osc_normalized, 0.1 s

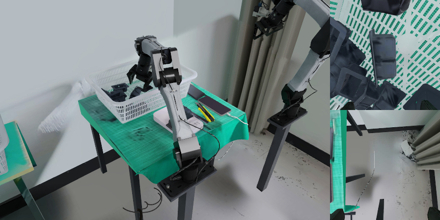R 267 -357 312, 47 -1 -88, -3 -100 0, 92. L 521 202 102, 30 15 -94, -77 -54 -33, 71. Camera -399 695 692, 66 -47 -58, -58 -81 0

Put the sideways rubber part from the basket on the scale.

[0.000, 0.000, 0.000, 0.000, 0.000, 0.000, -1.00, 0.022, 0.019, -0.057, -0.002, -0.007, 0.008, -0.30]
